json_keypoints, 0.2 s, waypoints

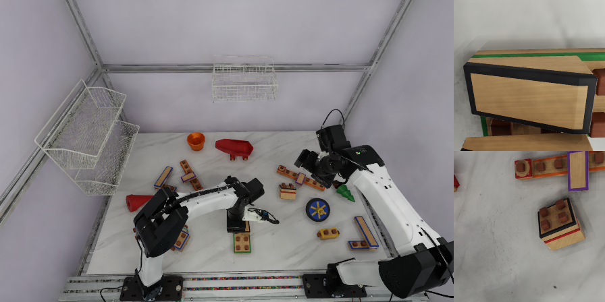R 312 -229 247, 46 12 -88, -48 -80 -36, 87. L 205 20 57, 1 -1 -100, -100 1 -1, 63. Camera -127 62 878, 65 -1 -76, -2 -100 0
{"right": {"points": [256.5, -243.3, 352.8, 337.9, -186.2, 266.8, 286.2, -271.8, 227.9]}, "left": {"points": [203.5, 21.2, 177.2, 163.2, 20.2, 56.8, 246.5, 19.1, 57.7]}}

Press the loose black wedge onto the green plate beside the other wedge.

{"right": {"points": [256.2, -243.1, 352.6, 337.8, -185.8, 266.9, 285.9, -271.8, 227.7]}, "left": {"points": [205.6, 14.0, 167.2, 184.0, 14.4, 47.3, 226.2, 14.4, 47.1]}}
